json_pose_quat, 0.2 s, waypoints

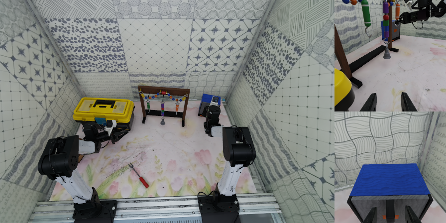R 539 -363 162, 93 -29 -22, -30 -95 -1, 34. L 378 193 140, 39 -92 -9, -92 -39 1, 31. Camera -97 -28 876, 64 -4 -77, -4 -100 2
{"right": {"position": [0.539, -0.363, 0.162], "rotation": [0.092, 0.771, -0.122, 0.618], "gripper": 0.034}, "left": {"position": [0.378, 0.193, 0.140], "rotation": [0.375, 0.616, -0.406, 0.561], "gripper": 0.031}}

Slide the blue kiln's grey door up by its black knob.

{"right": {"position": [0.548, -0.365, 0.143], "rotation": [0.093, 0.783, -0.120, 0.603]}, "left": {"gripper": 0.032}}
